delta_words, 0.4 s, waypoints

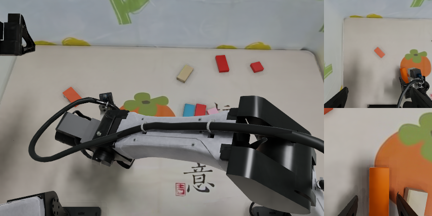R -117 589 208, -12 90 41, 97 3 23, 55. L -274 309 277, 3 90 43, 100 -2 -2, 92. Camera 619, 1 89 45, 100 -2 0

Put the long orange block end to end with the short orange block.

R right 2 down 15 tipright 2 close 1 L right 0 tipaway 0
